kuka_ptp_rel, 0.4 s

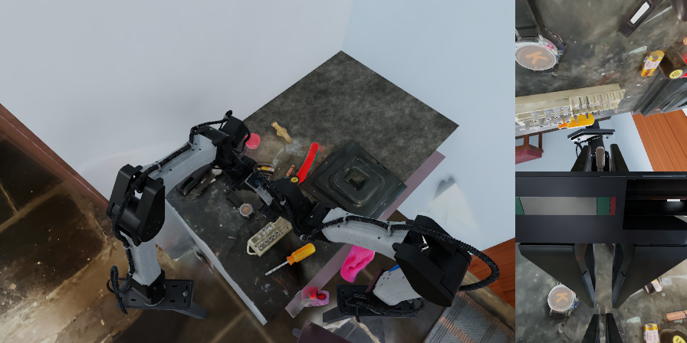R joints 53 87 45 6 10 -10, 272 12 125, 60 53 -60, 77 -60 24, 5. L joints -30 111 87 -58 34 -80, 292 33 118, -18 -54 -82, 76 -61 24, 16. Camera -107 -3 936, 49 3 -87, 3 -100 -2

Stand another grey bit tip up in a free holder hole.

R: PTP_REL {A1 -0.17, A2 -3.08, A3 -0.36, A4 -3.84, A5 0.09, A6 0.92}
R: GRIP(0.0)
L: PTP_REL {A1 1.18, A2 -0.21, A3 1.51, A4 -1.47, A5 -0.45, A6 4.20}
L: GRIP(15.4)
